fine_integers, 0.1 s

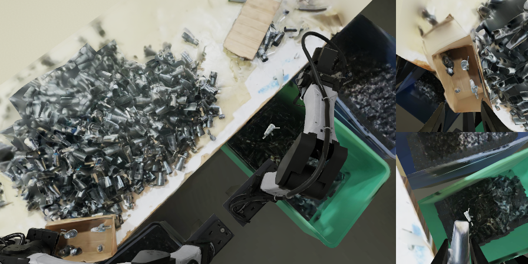R 111 -465 88, -11 -41 -91, -91 40 -7, 23. L 305 385 200, 16 13 -98, 58 -82 -2, 42. Camera 135 20 993, 15 -14 -98, -69 -72 0
11065,-46482,8811,15129,-23459,4128,2313,30468,38516,19955,-29039,-9235,-3041,4207

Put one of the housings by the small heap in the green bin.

9574,-43993,8677,15779,-23358,4382,1926,30484,38529,19955,-29041,-9238,-3060,4200
